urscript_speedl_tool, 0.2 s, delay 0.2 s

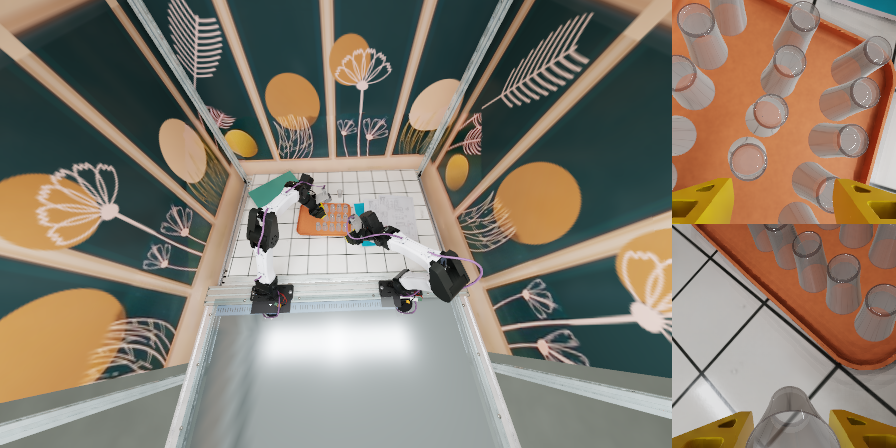R 54 830 407, -60 73 33, 68 24 69, 32. L -83 835 549, 57 82 2, 30 -19 -94, 44. Camera 946, -2 87 49, 100 2 0

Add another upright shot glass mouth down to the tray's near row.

speedl(in_tool([0.062, -0.021, -0.040, 0.38, 0.37, 0.31]), a=5) # right
rq_move(205) # right
speedl(in_tool([0.023, 0.073, -0.046, -0.21, 0.56, -0.38]), a=5) # left
rq_move(133) # left
